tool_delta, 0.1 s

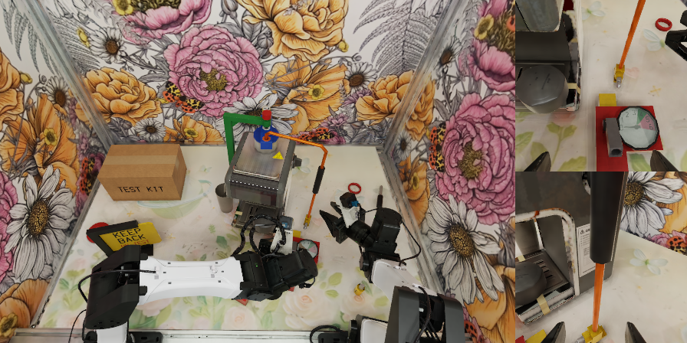R 204 723 451, -57 25 79, 81 -4 59, 44. L 71 726 343, 26 57 78, 96 -6 -28, 73. Camera 883, 0 77 64, 100 1 0

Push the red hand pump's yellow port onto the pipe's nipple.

R500495500513501494501 L469503509504494500501
